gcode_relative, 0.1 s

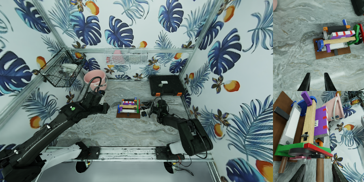R 338 -120 122, 54 78 -32, 50 0 86, 47. L 262 151 232, 55 -24 -80, -18 -97 16, 25. Camera -56 -61 808, 63 0 -78, 0 -100 0

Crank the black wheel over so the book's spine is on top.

T1 G91 G1 X-2.4 Y-3.3 Z1.9 A0.0 B0.0 C0.0 S48.1
T2 G91 G1 X0.0 Y0.0 Z0.0 A0.0 B0.0 C0.0 S26.1
